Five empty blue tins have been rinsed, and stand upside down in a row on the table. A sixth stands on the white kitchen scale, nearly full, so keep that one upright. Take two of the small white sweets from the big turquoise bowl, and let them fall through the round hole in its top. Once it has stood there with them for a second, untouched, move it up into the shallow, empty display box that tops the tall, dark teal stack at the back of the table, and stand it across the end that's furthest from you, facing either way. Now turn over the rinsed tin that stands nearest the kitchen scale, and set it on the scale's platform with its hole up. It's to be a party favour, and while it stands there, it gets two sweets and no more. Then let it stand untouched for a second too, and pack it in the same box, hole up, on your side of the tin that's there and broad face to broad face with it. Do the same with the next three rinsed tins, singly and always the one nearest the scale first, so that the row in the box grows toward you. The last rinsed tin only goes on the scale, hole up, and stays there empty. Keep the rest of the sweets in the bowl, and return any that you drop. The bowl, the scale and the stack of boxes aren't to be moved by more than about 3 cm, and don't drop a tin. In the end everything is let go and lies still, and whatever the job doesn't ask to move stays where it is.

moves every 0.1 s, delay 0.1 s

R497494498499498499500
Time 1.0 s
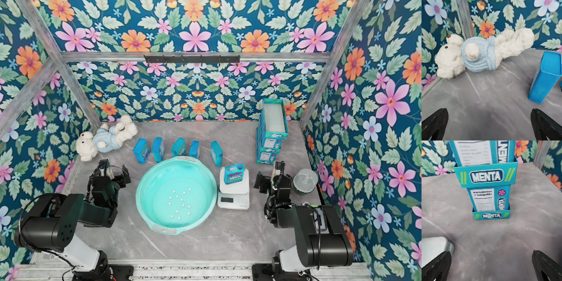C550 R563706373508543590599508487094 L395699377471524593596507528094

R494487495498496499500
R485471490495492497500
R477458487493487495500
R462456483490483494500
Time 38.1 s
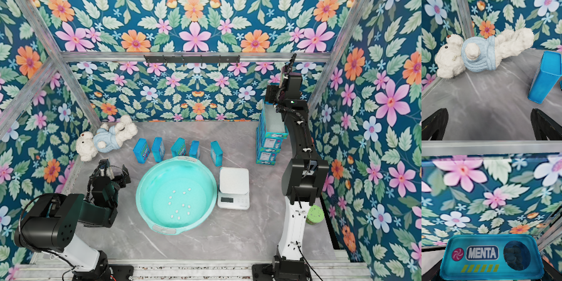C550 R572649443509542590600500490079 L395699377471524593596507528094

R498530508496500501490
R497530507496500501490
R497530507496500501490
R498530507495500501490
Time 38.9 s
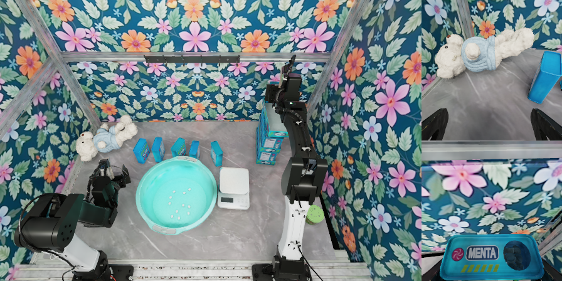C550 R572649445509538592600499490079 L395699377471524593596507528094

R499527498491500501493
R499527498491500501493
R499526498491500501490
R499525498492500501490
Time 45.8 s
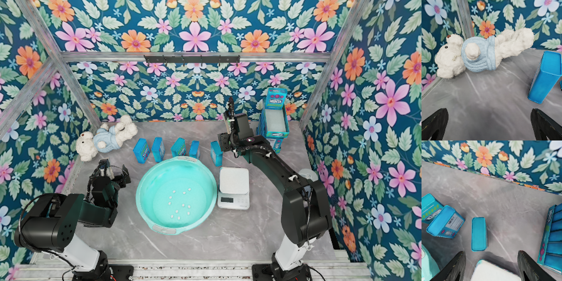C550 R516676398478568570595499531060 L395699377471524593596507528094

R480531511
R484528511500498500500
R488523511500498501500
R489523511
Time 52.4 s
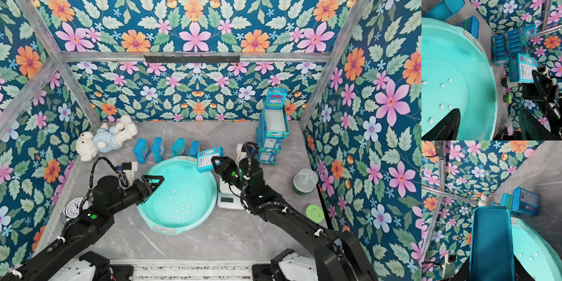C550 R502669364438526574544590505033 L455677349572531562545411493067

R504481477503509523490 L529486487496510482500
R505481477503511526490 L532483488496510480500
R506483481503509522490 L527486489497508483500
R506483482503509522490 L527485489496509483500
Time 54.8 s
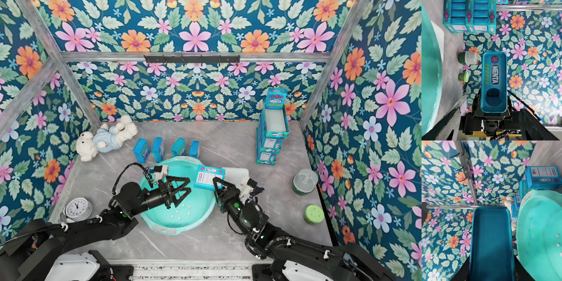C550 R502669345444500583500600500033 L481670342592501540501400501067

hold
hold
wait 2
L504499502
L508499503
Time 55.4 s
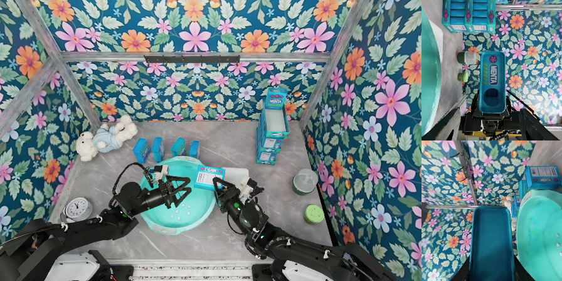C550 R502669345444500583500600500033 L482670342592501540501400500067

L517499507
L524500511
L526499513
L524499512
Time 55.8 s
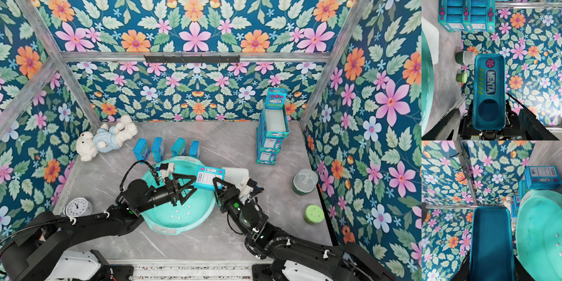C550 R502670345444500583500600500033 L488669344592501539501400501067

L516499509
L509501506
L503502504500499500460
L501503503500499500460
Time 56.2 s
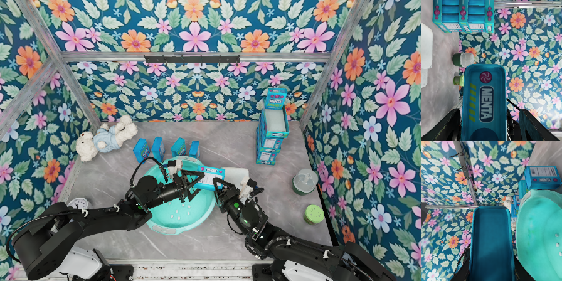C550 R502670345444500583500600500033 L494669347592501539501400500057

L501502501500500500477
R500501500 L500501501500500500492
R500501500500500499537 L500501501501500500492
R500501500500500499537 L500501501500500500492
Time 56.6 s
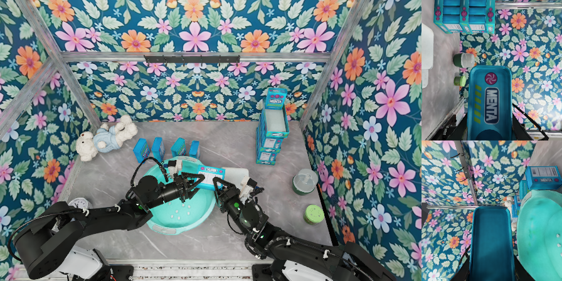C550 R502669345444499583499600500039 L494669347592501540501400501033

R503501495500500499524
R506501490
R514503482500500497500 L501498502502501501490
R519509475499500495500 L502499505503501503490
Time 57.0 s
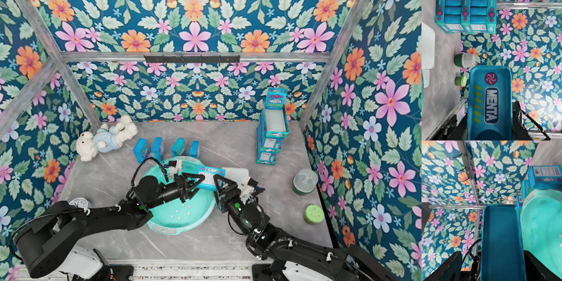C550 R502667344444497583497600502069 L494670347592502540502400501033

R524519475498500488500 L506500507507503508490
R525525479497500482500 L510506508509505513490
R522530488497499474500 L513513510511508519490
R518534494497498469500 L514521512512509523490
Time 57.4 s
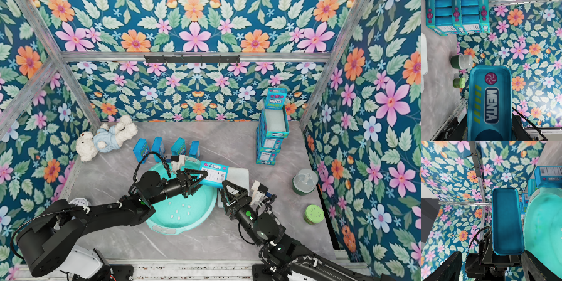C550 R510662336443493582497600506069 L497666350593501537504400493033

R515534498497496466500 L515525510513511525490
R513529497498493466500 L515527508513512526490
R512522495500491468500 L515529506513513527490
R510520494500490469500 L515530505513514527490
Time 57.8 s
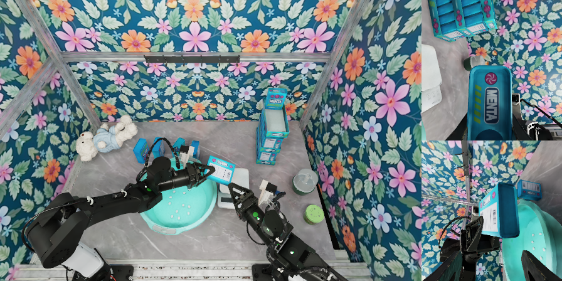C550 R516666336444508582523597506069 L503668355594515531522405477033

R509519494500489469500 L514531504514514527490
R510517494500489470500 L512532504513514527490
R511515494501489471500 L511532503513514527490
R510516494501488471500 L510531503513513527490
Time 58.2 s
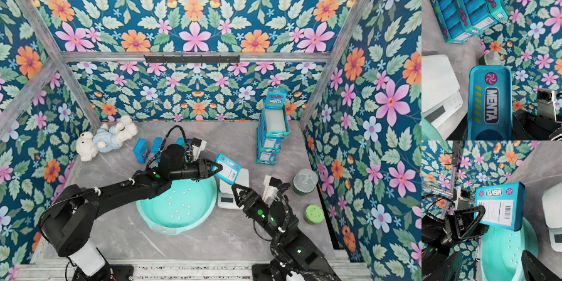C550 R521668337444521580547588510069 L509671360592531525539417460033

R510517495500488471500 L509532503513513527490
R510516496500488472500 L509533502514513527490
R511515497501488472500 L508534502514513527490
R511513497502489473500 L506533503513512528490
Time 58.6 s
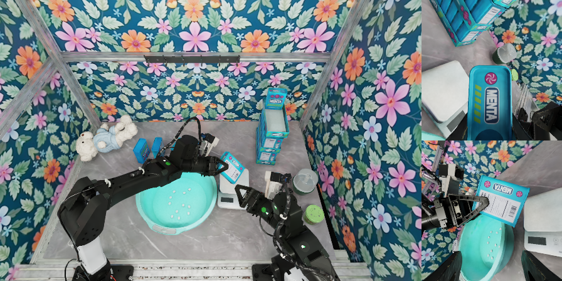C550 R526670338446535577568572515069 L514676364586546522549434443033

R511512497502489473500 L505533503513512528490
R512511498502489473500 L504532503513512528490
R514511498502490473500 L503534502513512528490
R515511497502490474500 L502535502513512528490
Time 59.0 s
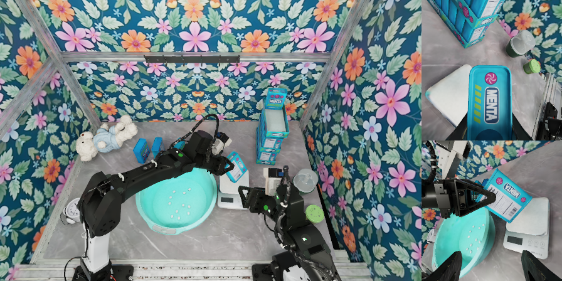C550 R530672339451546574582553522069 L520680368577560522555456429033

R513511493502490474500 L500535502513512528490
R513510490502490474500 L499535502513512528490
R512510488502491474500 L496536501512511526490
R513510488501493475500 L494535499510509524490
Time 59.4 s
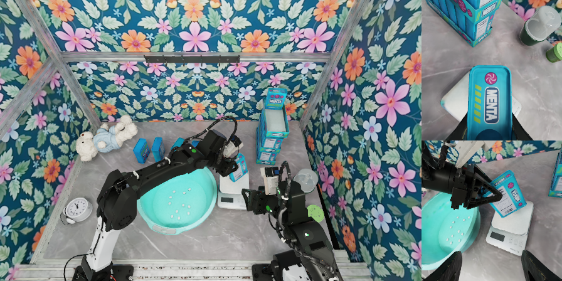C550 R534673338457554572590532530069 L524687371565572525554480418033

R512509489500495479500 L492532497506507520490
R510508490500496483500 L491528497504506516490
R509507491500497486500 L491523497502504512490
R508506491500497488500 L492521496501503510490
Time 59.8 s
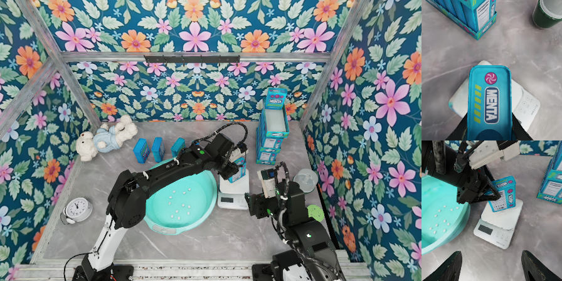C550 R536674336463560571592514535069 L524693372556578528550495414033

R507504492500498489500 L494520495500503508490
R506502493500499491500 L495519494500503507490
R505502494500499492500 L495519494499503507490
R506502494501499492500 L495520494498502506490
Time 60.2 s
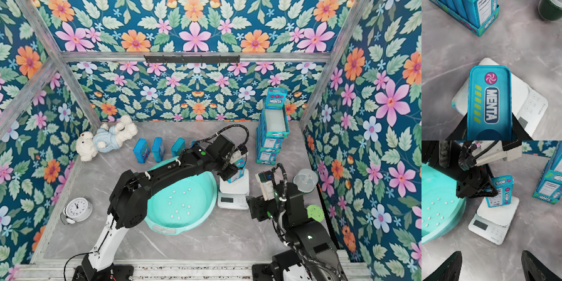C550 R537675334467563570592506538069 L524695372553579529549499413033

R506502495500499493500 L495520494498502505490
R505502495500499495500 L495518494498502505490
R504502496500500497500 L495517494498502505490
R503502497 L495516493497502505490
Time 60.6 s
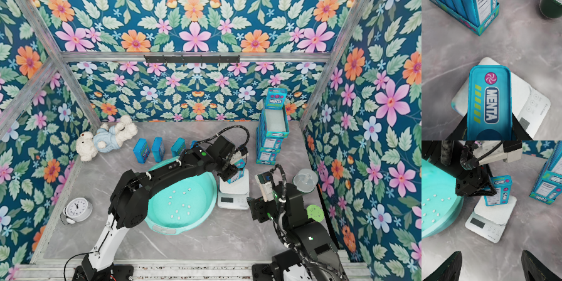C550 R538675334469564571592502539069 L524696372553580530549500413033

R503502497 L495516493497502504490
R502503497 L495516493497502504490
R502502497 L495515493497501504490
R501502498 L496511495498501503490
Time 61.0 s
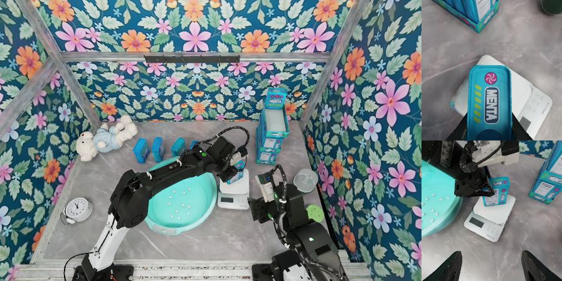C550 R538675333470564571592501538069 L523698372552581529548500412033

R501502499 L497506496
L498503497
L498502498
L498502498
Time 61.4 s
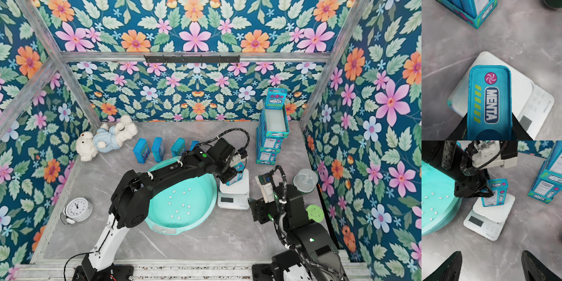C550 R539675333470564571592500539069 L523700371551581528548500412033

L498502498
L498502498
L498502498
L498502498
L498502498
L498502498
L498501498
L498502498
L498501498499500501522
L498501498499500501522
L499500499500500501516
L504492504
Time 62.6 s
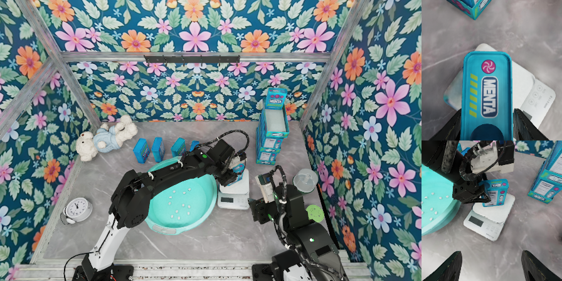C550 R539675333470564571592500539069 L521702370548584525547500412054

L505485505503500497500
L503479505503500497500
L495467502503498497500
L487455500503496497500
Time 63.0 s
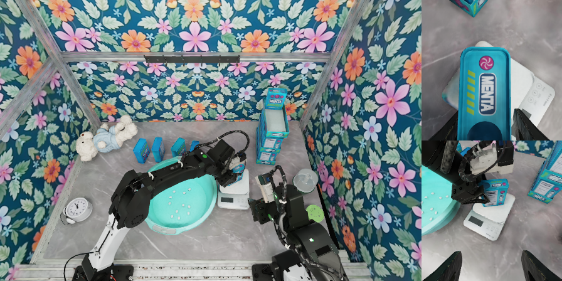C550 R539676333470564571592500539069 L521702369547585525547499412054

L488457500503496497500
L480454497504493496500
L472460493503490496500
L466467491502489497500
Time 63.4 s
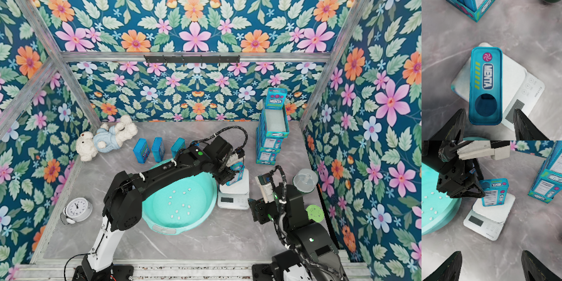C550 R539676333470564571592500539069 L517694367547584526549500413054

L463468495502487497500
L462470498503485496500
L457473500503483496500
L468477504503486496500
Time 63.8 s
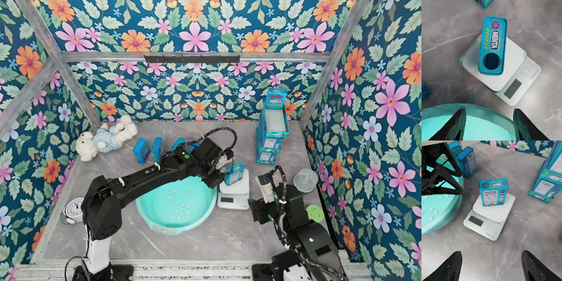C550 R539676333470564571592500539069 L505689361543585530556500417054

R495500501499500499500 L468477508504486495500
R491500502 L466479510504486495500
R488501503498500499500 L456482508503484496500
R493499505 L467480509504487496500
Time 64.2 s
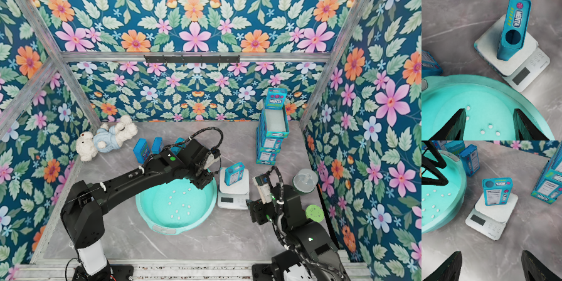C550 R536677332469566569591499541069 L494687360539585534565500424054

R486498508499503500500 L467479510504487495500
R478496510499503500500 L465482510504487496500
R469496511498502500500 L456486510503485497500
R479491512500505501500 L465485511504487497500
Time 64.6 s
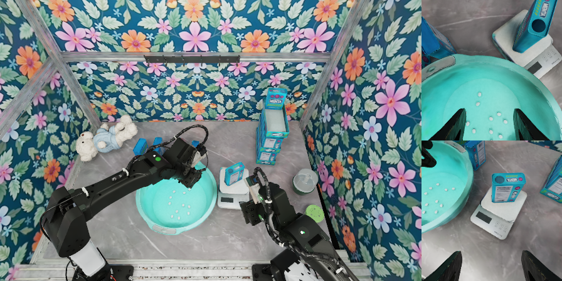C550 R530680332469571564589499545069 L482684361535585539573501432054

R476490515501506502500 L465485511504487496500
R470492515500505502500 L463486510503487497500
R460493515499503502500 L455488512503485497500
R469493514499504502500 L465486511504488497500
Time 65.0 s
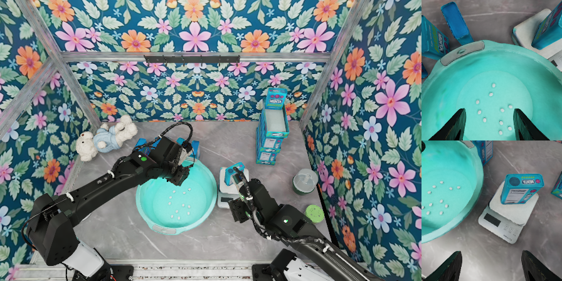C550 R521682334471574560589498546069 L471683363531585543581501441054

R469496514499505502500 L465488510503488498505
R467495513499504502500 L463489510503488498505
R458498514498503501500 L455491511502486498500
R467498513499503501500 L463491509503488498500
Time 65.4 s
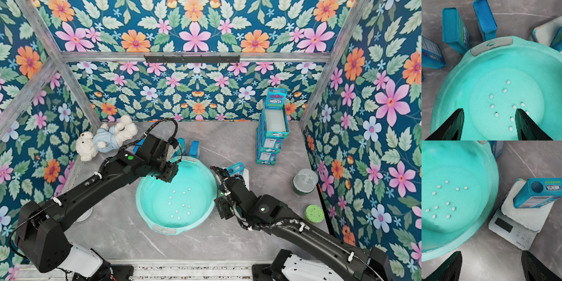C550 R511685337473579555588498547069 L459681366526584547587501450059

R468501512499503501460 L465490509503489498500
R466502512498503501460 L464491510503489498500
R458506513497502500475 L457491512503487498500
R467504511498502501495 L465491510502489498500
